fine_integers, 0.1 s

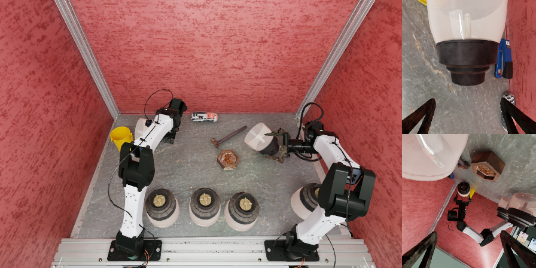R 368 -236 197, 30 87 -39, -88 10 -46, 94. L 508 220 121, 43 29 -86, 90 -15 40, 94. Camera -116 59 882, 62 -1 -78, 0 -100 1
36814,-23648,19733,-15464,12699,4595,9428,50776,22026,12134,21712,19965,8114,9433

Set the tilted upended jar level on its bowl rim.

37175,-23866,19586,-17483,10606,2673,9460,50796,22019,12148,21703,19958,8120,9457
